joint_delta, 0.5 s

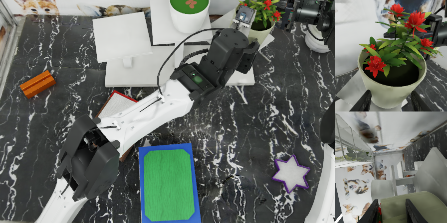R joints -8 139 128 -18 -76 66, 589 -220 243, 34 93 -12, -12 -9 -99, 40. L joints -49 133 120 -5 -18 -8, 486 -165 233, 83 -47 -31, -48 -88 2, 56. Camera -17 6 836, 44 1 -90, 2 -100 -1

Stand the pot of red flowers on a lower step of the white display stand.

R516504451527449497501 L508508480551511511499
